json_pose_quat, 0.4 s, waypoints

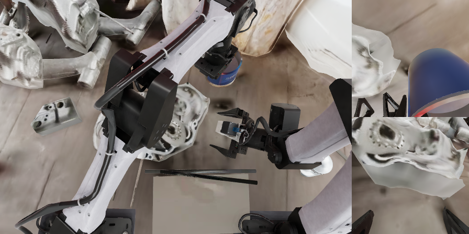R 274 -96 61, 37 79 -49, 92 -25 29, 92. L 414 -76 146, 7 -9 -99, 77 -63 11, 10. Camera 62 27 684, 37 0 -93, 1 -100 0
{"right": {"position": [0.274, -0.096, 0.061], "rotation": [0.196, -0.640, -0.579, -0.466], "gripper": 0.092}, "left": {"position": [0.414, -0.076, 0.146], "rotation": [0.054, 0.902, 0.429, 0.014], "gripper": 0.010}}

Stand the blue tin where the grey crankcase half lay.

{"left": {"position": [0.409, -0.093, 0.114], "rotation": [0.043, 0.897, 0.439, 0.022], "gripper": 0.000}}
